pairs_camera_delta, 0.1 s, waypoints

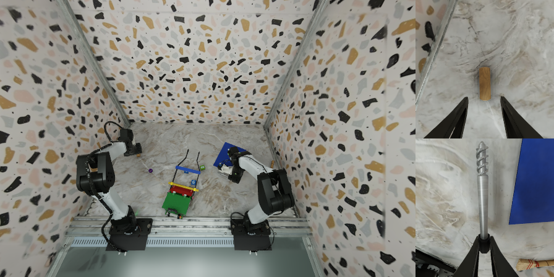R 163 251 882, 1 65 76, 49 -67 56, 18. L -478 84 969, -19 20 96, 94 -23 24, 53. Camera 872, 4 -64 -76

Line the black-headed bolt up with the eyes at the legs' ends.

R: position x=-3 y=+2 z=-1 rotation rx=-0.2 ry=-0.6 rz=+0.4 grip=-18 | L: position x=+0 y=+0 z=-1 rotation rx=+0.1 ry=+0.2 rz=+0.7 grip=+1
